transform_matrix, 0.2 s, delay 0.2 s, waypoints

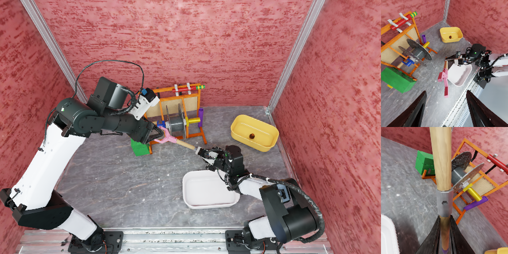R 331 -115 140, 65 70 -28, 73 -47 50, 16. L 261 56 395, 37 -60 -71, -72 -67 19, 70. Camera -131 -60 883, 63 -1 -77, -1 -100 0
right matrix: -0.220 0.725 0.652 0.331 0.531 -0.472 0.704 -0.115 0.818 0.501 -0.281 0.140; gripper: 0.016
left matrix: 0.590 -0.719 0.367 0.261 -0.445 -0.669 -0.596 0.056 0.673 0.189 -0.715 0.395; gripper: 0.070

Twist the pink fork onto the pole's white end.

right matrix: -0.206 0.724 0.659 0.331 0.540 -0.477 0.693 -0.117 0.816 0.499 -0.293 0.136; gripper: 0.000
left matrix: 0.570 -0.726 0.385 0.255 -0.438 -0.665 -0.604 0.063 0.695 0.176 -0.697 0.406
